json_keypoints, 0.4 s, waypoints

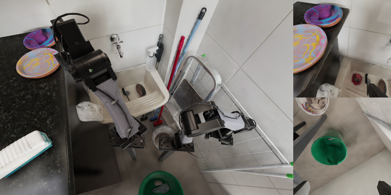R 26 -358 273, -11 0 -99, -27 -96 3, 91. L 183 314 707, 65 59 -49, 67 -74 0, 69. Camera -182 39 1055, 51 1 -86, 6 -100 2
{"right": {"points": [39.9, -358.2, 392.1, 41.3, -304.6, 271.2, 11.5, -411.9, 274.6]}, "left": {"points": [105.1, 243.9, 765.4, 212.6, 281.4, 706.8, 152.8, 347.1, 706.7]}}

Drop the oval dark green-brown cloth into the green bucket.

{"right": {"points": [149.4, -291.1, 398.7, 159.0, -241.7, 276.3, 155.0, -353.1, 281.9]}, "left": {"points": [105.0, 243.9, 765.5, 212.6, 281.3, 707.0, 152.5, 347.4, 707.0]}}
